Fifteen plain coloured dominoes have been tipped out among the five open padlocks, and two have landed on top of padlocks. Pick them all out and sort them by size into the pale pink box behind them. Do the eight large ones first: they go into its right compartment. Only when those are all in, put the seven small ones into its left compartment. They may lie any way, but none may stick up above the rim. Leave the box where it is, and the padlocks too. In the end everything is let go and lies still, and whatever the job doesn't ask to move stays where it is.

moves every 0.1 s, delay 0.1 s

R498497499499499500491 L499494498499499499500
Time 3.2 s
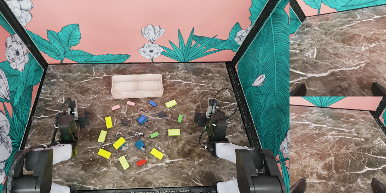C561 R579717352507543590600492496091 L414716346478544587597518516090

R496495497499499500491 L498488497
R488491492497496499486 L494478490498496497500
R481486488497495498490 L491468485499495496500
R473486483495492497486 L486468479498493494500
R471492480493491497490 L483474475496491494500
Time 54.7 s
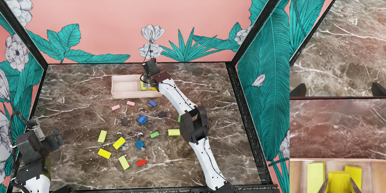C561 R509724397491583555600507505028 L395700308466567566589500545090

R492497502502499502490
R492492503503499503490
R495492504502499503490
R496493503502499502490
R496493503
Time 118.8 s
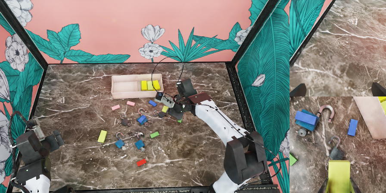C561 R528709348464588529546490588028 L395700308466567566589500545090

R484481545508528504490
R485481544508529504490
R485482545509529504490
R485482545509529504490
R485483545509528504490
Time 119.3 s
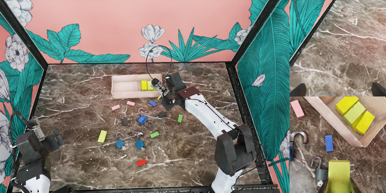C561 R523707362477587544571485568028 L395700308466567566589500545090

R486484544509528504490
R488486542508528504490
R490488539507527503490
R490491538507526503490
R491493537506526502490
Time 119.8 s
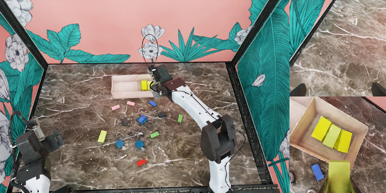C561 R517705376490583554588482544028 L395700308466567566589500545090

R492497536506524502490
R493500534506523502490
R496507529505521501490
R497511524504519501490
R498509516503514501490
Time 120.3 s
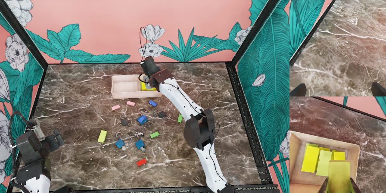C561 R513709391506580559597480516028 L395700308466567566589500545090

R501509507502510500490
R503507503502506500490
R502505503502504501490
R501507504502503501490
R500504506503503501490
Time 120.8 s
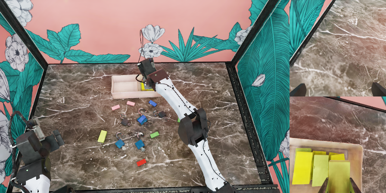C561 R514715391512582556597479510028 L395700308466567566589500545090

R500504507504503501490
R500507507503503501490
R501509507503502501490
R500508508503502501490
R500505508504502501490
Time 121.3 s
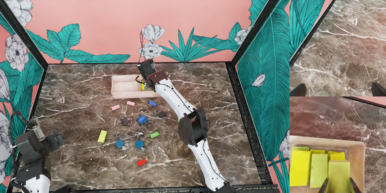C561 R515718390514582555597478509028 L395700308466567566589500545090

R499499509505502502490
R499498509505502502490
R499496509504502502490
R499495509505502502490
R499495509505502502490
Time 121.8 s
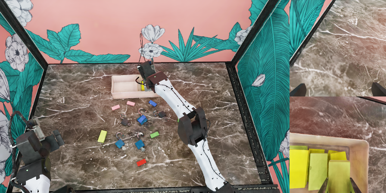C561 R515719391514582555597477509028 L395700308466567566589500545090

R499495508504501502490
R499496505503501502490
R499498503
hold
hold
